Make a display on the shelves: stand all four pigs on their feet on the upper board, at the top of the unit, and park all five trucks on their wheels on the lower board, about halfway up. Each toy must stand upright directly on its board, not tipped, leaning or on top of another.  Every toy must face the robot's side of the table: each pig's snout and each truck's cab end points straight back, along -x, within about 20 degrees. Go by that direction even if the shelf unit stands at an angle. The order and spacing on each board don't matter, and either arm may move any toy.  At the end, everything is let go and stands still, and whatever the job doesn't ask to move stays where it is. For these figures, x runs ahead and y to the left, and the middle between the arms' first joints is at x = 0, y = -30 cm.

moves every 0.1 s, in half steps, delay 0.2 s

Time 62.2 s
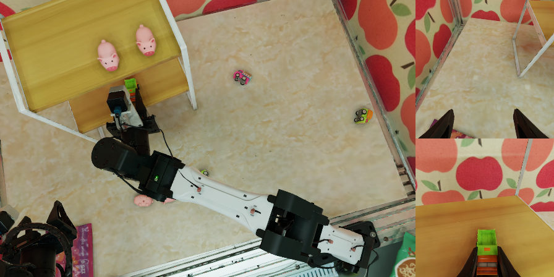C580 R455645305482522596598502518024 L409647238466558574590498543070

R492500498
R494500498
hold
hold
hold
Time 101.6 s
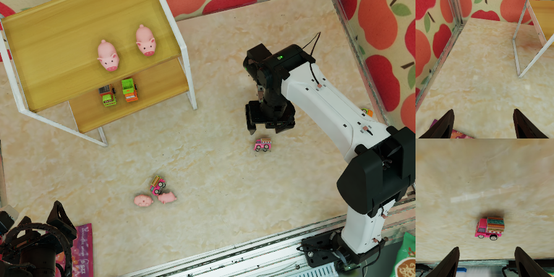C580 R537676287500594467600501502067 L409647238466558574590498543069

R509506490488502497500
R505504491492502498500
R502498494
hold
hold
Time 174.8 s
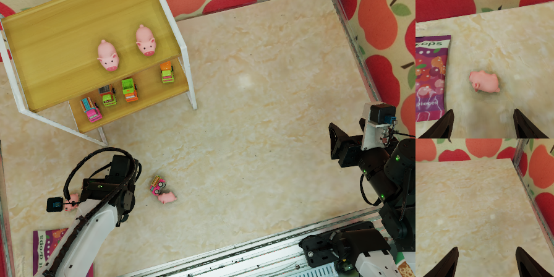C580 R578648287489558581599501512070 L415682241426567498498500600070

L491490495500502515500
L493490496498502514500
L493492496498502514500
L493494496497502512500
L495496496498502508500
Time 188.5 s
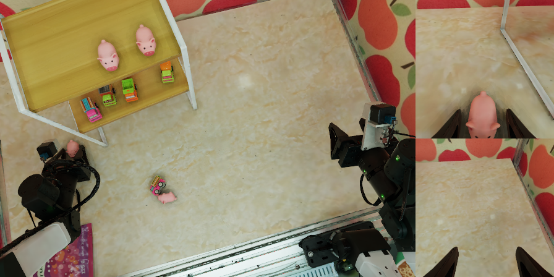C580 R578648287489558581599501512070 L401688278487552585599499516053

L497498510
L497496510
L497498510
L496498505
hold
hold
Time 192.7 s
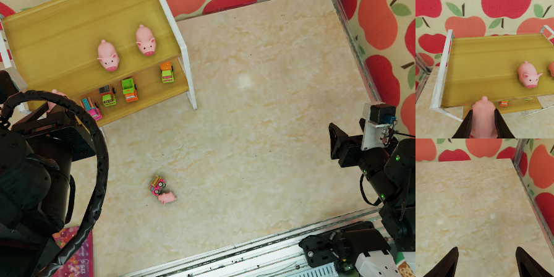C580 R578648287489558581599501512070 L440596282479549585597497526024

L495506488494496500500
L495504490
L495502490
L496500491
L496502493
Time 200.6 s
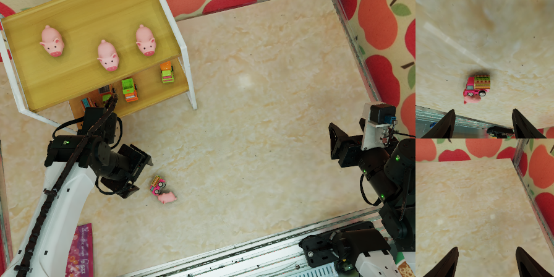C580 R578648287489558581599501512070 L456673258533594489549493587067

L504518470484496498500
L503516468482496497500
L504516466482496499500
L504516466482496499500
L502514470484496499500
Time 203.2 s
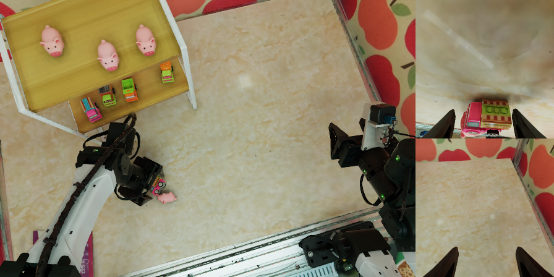C580 R578648287489558581599501512070 L461688252535592482545500589067

L502504507
L503504505
L501502502
hold
hold
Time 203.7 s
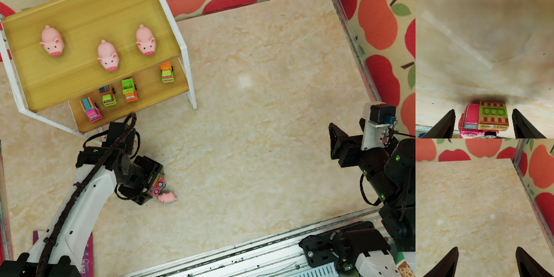C580 R578648287489558581599501512070 L461689252535592484545499589067

hold
L500500500500500500495
L500500500500500500495
L500500500500500500492
L500500500500500500492
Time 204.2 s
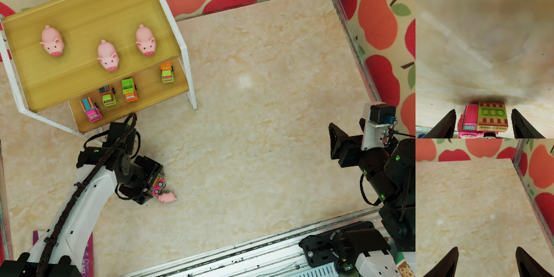C580 R578648287489558581599501512070 L461689252535592484545499589064

L500500500500500500492
L500500500500500500492
L500500500500500500492
L500500500500500500492
L500500500500500500492
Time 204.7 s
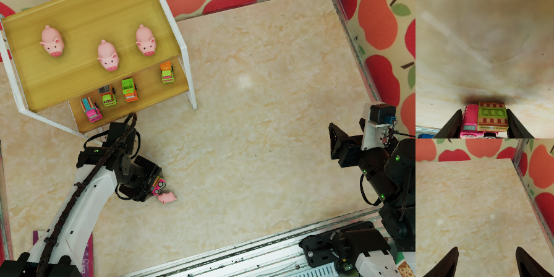C580 R578648287489558581599501512070 L461689252535592484545499589049

L500500500500500500492
L500500500500500500495
L500500500500500500495
L498486493496500501506
L495472488493500502500
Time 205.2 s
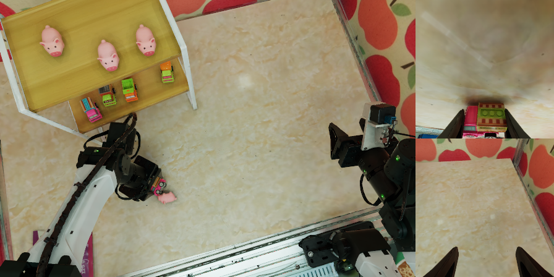C580 R578648287489558581599501512070 L461689252535592484545499589045

L488452505501498511500
L482436526513496520500
L484438549532500540500
L485444560546502559500
L494452571558506575500
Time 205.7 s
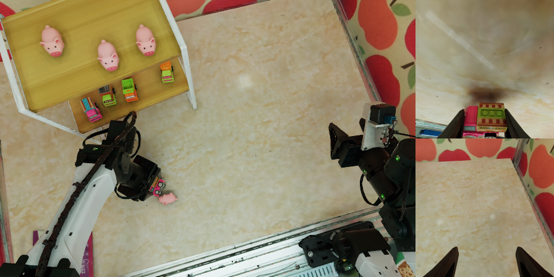C580 R578648287489558581599501512070 L461685254529595485544501590045

L497460584568506584500
L496464593575506588500
L491460595579504589500
L491458595582504590500
L491458595582502590500
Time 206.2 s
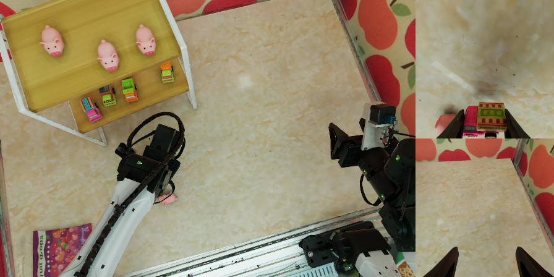C580 R578648287489558581599501512070 L467682261489599512556496583045

L498470589579504589500
L504476582575504588500
L503476570567502577500
L505470562562502568500
L502472551550500552500
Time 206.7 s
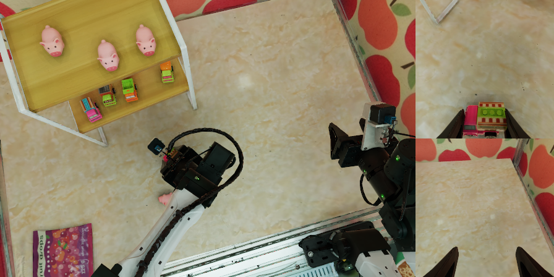C580 R578648287489558581599501512070 L472683274446566552568497574045

L501478540540500541500
L498486530531498530500
L498494522523498521500
L496498515515498515500
L497504510509500511500
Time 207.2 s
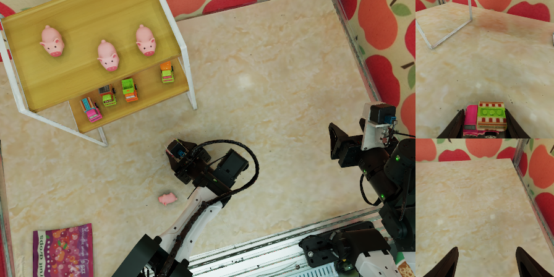C580 R578648287489558581599501512070 L473685279435543563569498572045

L498504508504500507500
L498504506502500507500
L497502503500500506500
L498502501500500506500
L498502501
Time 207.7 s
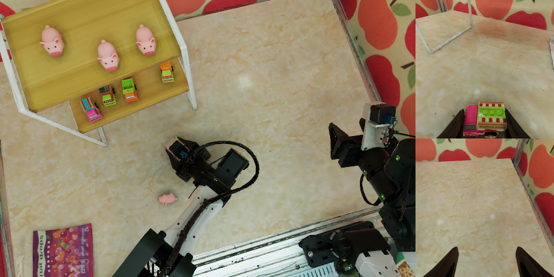C580 R578648287489558581599501512070 L473685280434537565569497572045

L498502501
hold
hold
hold
hold
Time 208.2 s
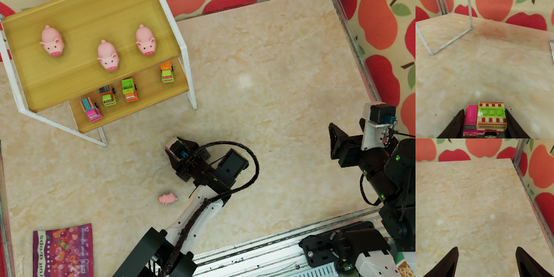C580 R578648287489558581599501512070 L473685280433535565569499572045

hold
hold
L502502501500500500523
L501502502501500498523
L501498502501500498513
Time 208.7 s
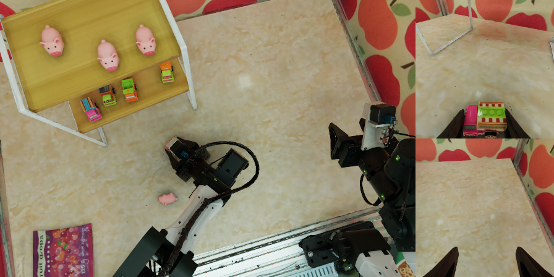C580 R578648287489558581599501512070 L473685280433535565569499572054

L501490502
L501488502
L501488502
L499476502502500501500
L498466499497500503500
L499446502496502499500
L504424507497504495500
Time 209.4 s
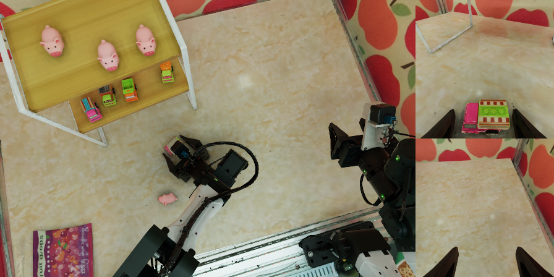C580 R578648287489558581599501512070 L473687280433536565569501572067

L505424512491510479500
L504436514486518469500
L476466497475534457500
L446494478466546451500
L441502458473564451500
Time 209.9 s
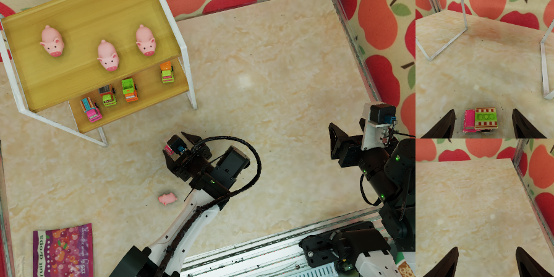C580 R578648287489558581599501512070 L473676280443548566575497567067

L463490456486578448500
L492478448504590455495
L510466445521596462495
L539460472532600474492
L560456501540602482492
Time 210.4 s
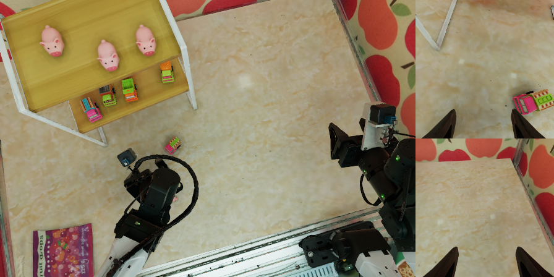C580 R578648287489558581599501512070 L455679263484570569591483538062

L571460537548606493492
L565468550552608498492
L551474546559606504492
L543472533566604509495
L530464519572594510500
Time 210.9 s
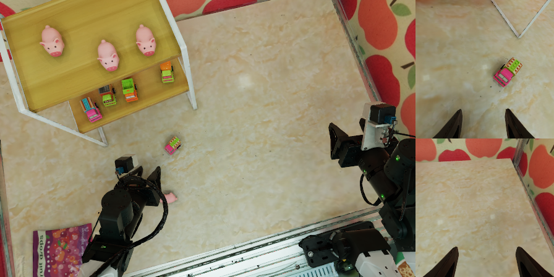C580 R578648287489558581599501512070 L459682265529560574595475483047

L517462507574584511500
L512466510566564509500
L511474513556548508500
L540480534545536504500
L561482557537528502500
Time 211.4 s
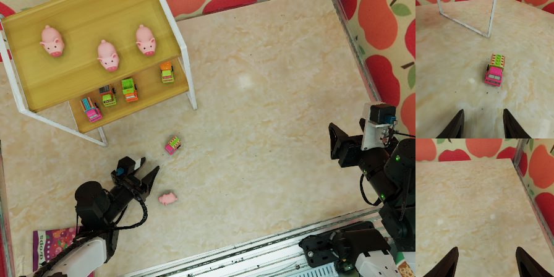C580 R578648287489558581599501512070 L459685267557543570580488442046

L562480561531520501500
L560482551523514498500
L538484536517506499500
L527488530513502498500
L518488526511500497500
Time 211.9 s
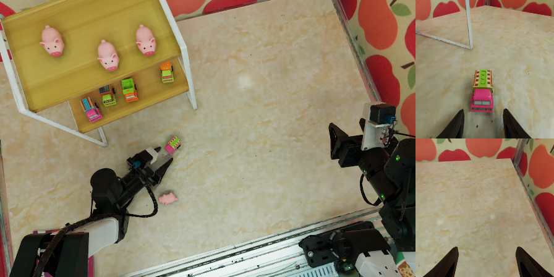C580 R578648287489558581599501512070 L469687275566536566572496431046

L517488521509500496500
L510486515509500496500
L507484512509500496500
L503484511509500496500
L503484511509500496500
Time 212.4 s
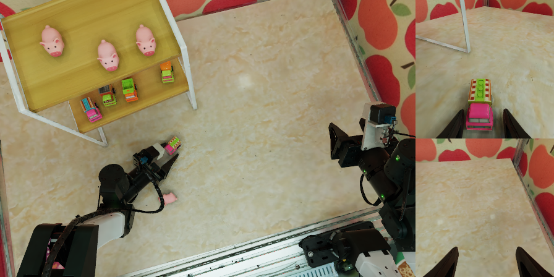C580 R578648287489558581599501512070 L471688277565536567572497431046

L504484509509502496500
L504484509509502496500
L502484507507502498500
L503488505
L502492501
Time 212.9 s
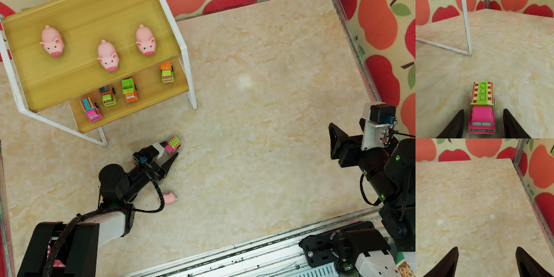C580 R578648287489558581599501512070 L471687278565533568572498431046

L502494499
L502498499
hold
hold
hold
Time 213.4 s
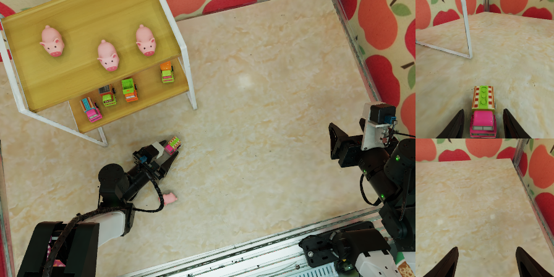C580 R578648287489558581599501512070 L472686279566532568572499431046

hold
L500500500500500500495
L500500500500500500495
L498500499500500500492
L498500499500500500492
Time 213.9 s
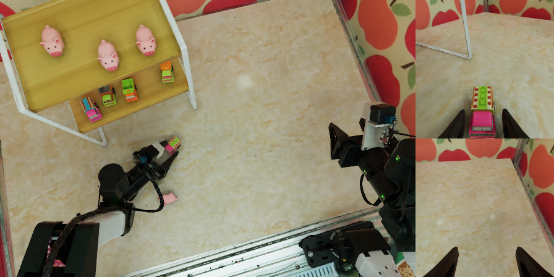C580 R578648287489558581599501512070 L472686278566532568572499430041

L500500500500500500492
L500500500500500500492
L500500500500500500492
L500500500500500500492
L500500500500500500492
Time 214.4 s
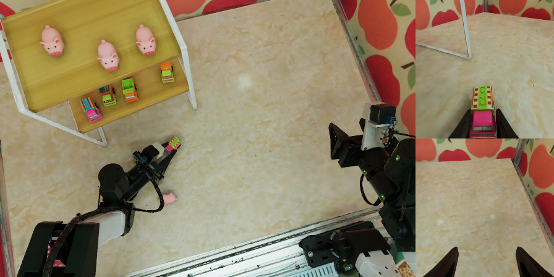C580 R578648287489558581599501512070 L472686278567532567571499430028

L500500500500500500495
L500500500500500500495
L494498500494494500506
L487496502487488502500
L477486514478470504500
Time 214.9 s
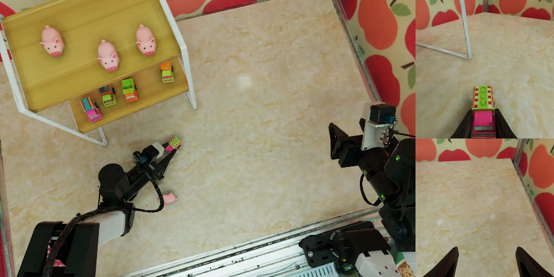C580 R578648287489558581599501512070 L472686278567532567572498430027

L469476529473454507500
L468458541472432511500
L468448547471418513500
L463428533475404514500
L451414517482394513500
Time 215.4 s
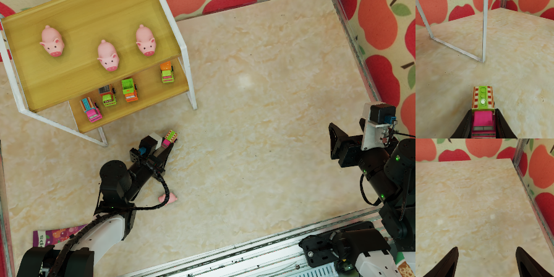C580 R578648287489558581599501512070 L471678284549541577586495449027

L440394491493392510500
L434378477502394509500
L441388487508402509500
L453398505512410508500
L465430519512424508500
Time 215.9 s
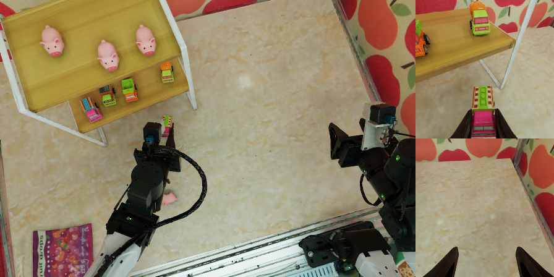C580 R578648287489558581599501512070 L472653285504541591600497497027

L476458520510434507500
L478488512504450507500
L482496505502462509500
L480496498500474506500
L480496496500482506500
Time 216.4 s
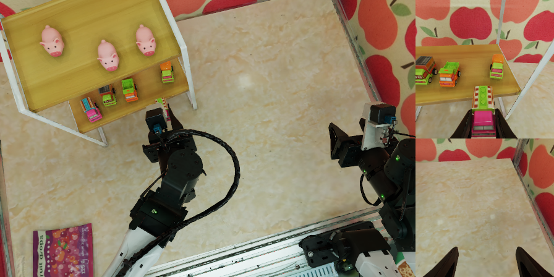C580 R578648287489558581599501512070 L473641291475533591596496528027

L481502495498486506500
L483504493498488506500
L485504494498490506500
L487504496498490506500
L490504497498492506500
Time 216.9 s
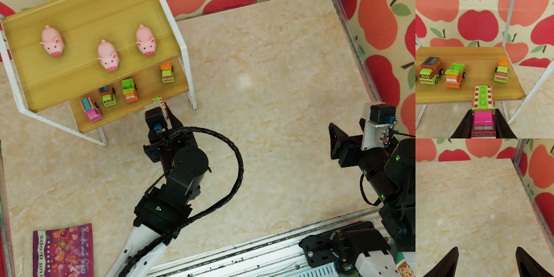C580 R578648287489558581599501512070 L472640291470532590595496532027

L494504498497496503500
hold
hold
hold
hold
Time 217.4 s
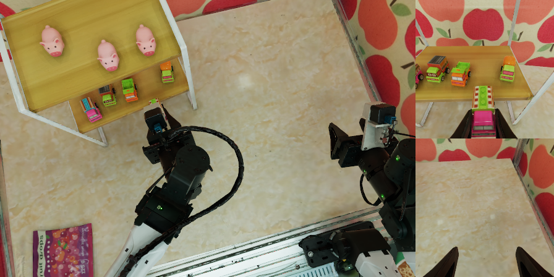C580 R578648287489558581599501512070 L471641290467532589594499535027

hold
L492496527
L483496553502502499500
L478502571
L468512574
L476516562499504502500
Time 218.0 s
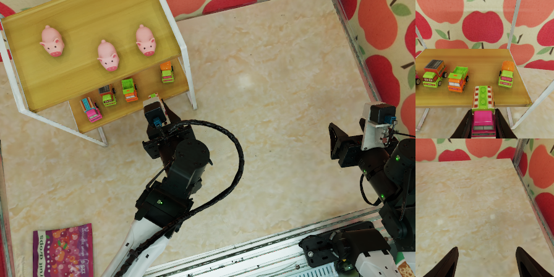C580 R578648287489558581599501512070 L470640294466532589593498536027

L488514551502506501500
L495510538504506501500
L498508530504506499500
L497504524504506499500
L496502522502506499500
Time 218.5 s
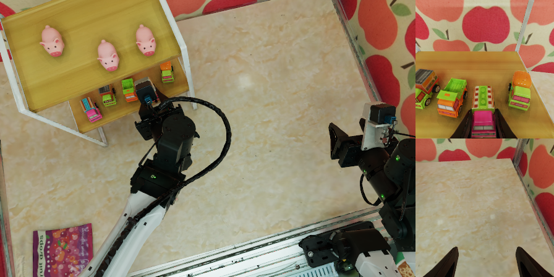C580 R578648287489558581599501512070 L465645304465533588593499538027

L497498518502506499500
L498496514
L501498511
L502498509
L502498509
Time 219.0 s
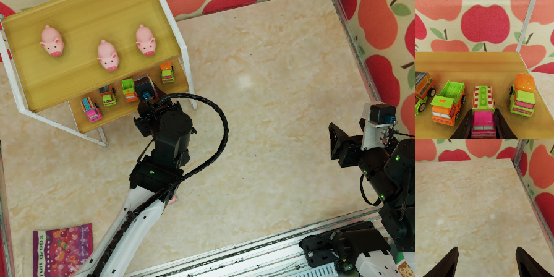C580 R578648287489558581599501512070 L464645306465533588593499537027

L502498509
L500498508
L498500506
hold
hold
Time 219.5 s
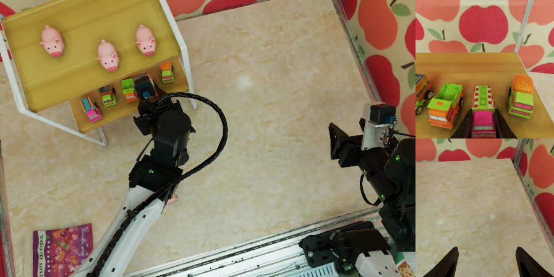C580 R578648287489558581599501512070 L464645307467533589593498536027

hold
hold
hold
L501502498500498500516
L501502498500498500516
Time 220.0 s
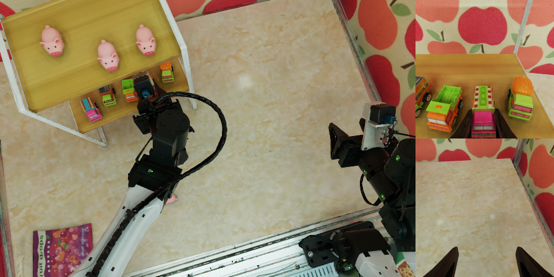C580 R578648287489558581599501512070 L464645307467532589594498535027

L501502498500498500510
hold
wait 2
L504500485
L510498472500496500500
L518498451501496498509
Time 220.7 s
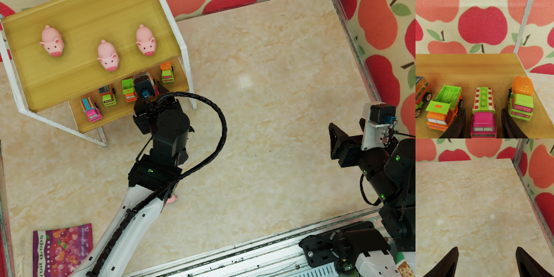C580 R578648287489558581599501512070 L464645307467532589593498536042

L529498429501500496509
L527506398498502491505
L521508377499504489500
L509530359496506486520
L501554351491506487520
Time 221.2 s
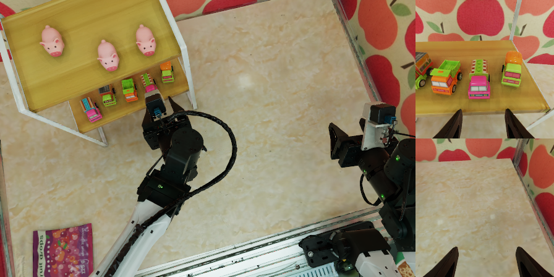C580 R578648287489558581599501512070 L470649294469535589594498533050

L495574349487506488511
L493578350487506488500
L491580350488504490500
L489584349488502490500
L488584351489504495500
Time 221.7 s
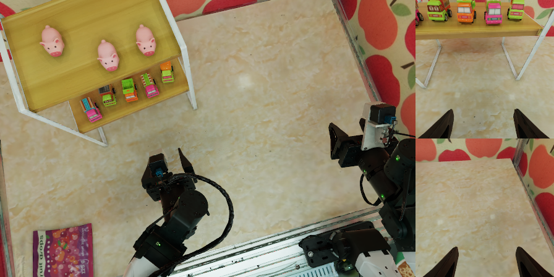C580 R578648287489558581599501512070 L472664264479544587597496526070

L485586354490506499500
L482570382491504502500
L480552409495500505500
L479530442497498503500
L477522456499496504500
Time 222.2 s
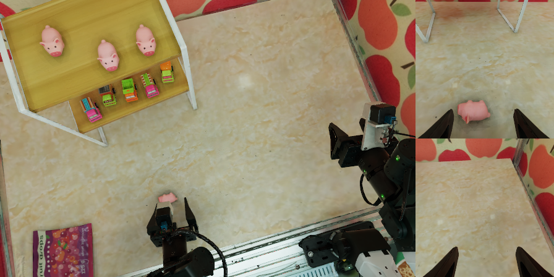C580 R578648287489558581599501512070 L475679238488551585599497516070

L473516471498496506500
L473510480500496506500
L473508486500494508500
L474506488500496508500
L476506489500496508500
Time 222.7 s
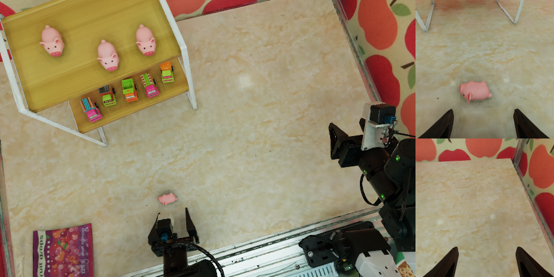C580 R578648287489558581599501512070 L475681234489551585599495516070

L476506489497498510500
L478504490498498508500
L485502494
L493500496
hold
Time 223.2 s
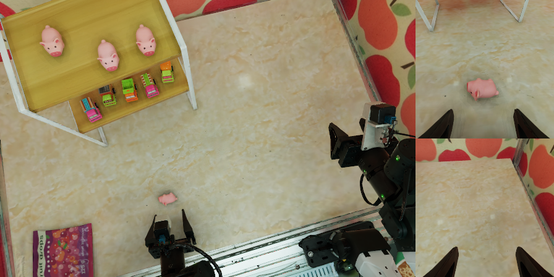C580 R578648287489558581599501512070 L472681233486551585598498517070

hold
hold
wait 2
L509510527501494496500
L514518552504486495500
L510526561504486495500
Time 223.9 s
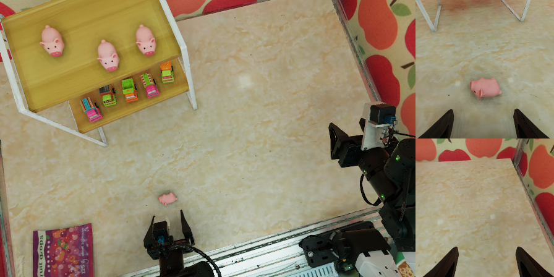C580 R578648287489558581599501512070 L471682233485551585598499518070

L509520563504490493500
L507508550505498491500
L509506540504502493500
L514506531502504494500
L512510524499504496500
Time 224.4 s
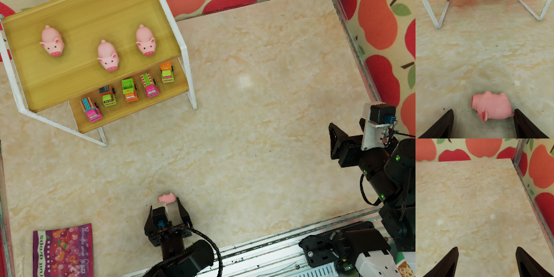C580 R578648287489558581599501512070 L468687241476550583596500528070

L512508518499504496500
L513504514499506496500
L516504511499506496500
L512506510497506497500
L510506507497504497500
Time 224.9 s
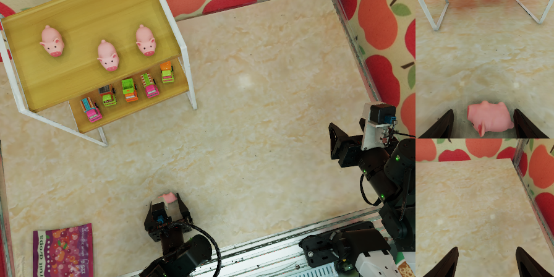C580 R578648287489558581599501512070 L468687243476550584596499527070

L510506507
L509506507
L509502507
L507498506
L507496504
